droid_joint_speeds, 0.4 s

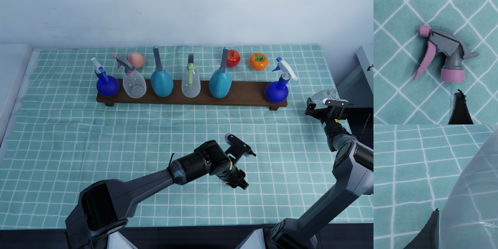R joints -38 129 -68 -42 -40 22, 491 -549 44, 90 -16 -40, -18 -98 0, 83. L joints -63 116 -100 -8 59 -18, 191 -146 130, 5 -33 -94, -71 -68 20, 46. Camera 22 -18 857, 43 1 -90, -1 -100 -2

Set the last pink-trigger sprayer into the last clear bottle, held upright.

[0.00, 0.00, 0.00, 0.00, 0.00, 0.00, 0.57, 0.01, 0.10, -0.03, -0.01, 0.04, 0.12, 0.55]
